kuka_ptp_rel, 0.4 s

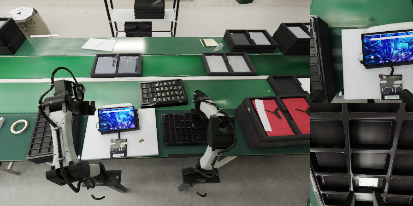R joints -1 103 68 -52 1 88, 325 -290 49, 5 -1 -100, -100 -1 -5, 24. L joints 14 78 98 -84 5 12, 275 332 306, 45 1 -89, 0 -100 -1, 94. Camera -146 -5 990, 55 -2 -83, -3 -100 1

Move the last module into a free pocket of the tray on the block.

R: PTP_REL {A1 -0.01, A2 2.48, A3 0.31, A4 -0.32, A5 0.03, A6 -0.10}
R: GRIP(23.3)
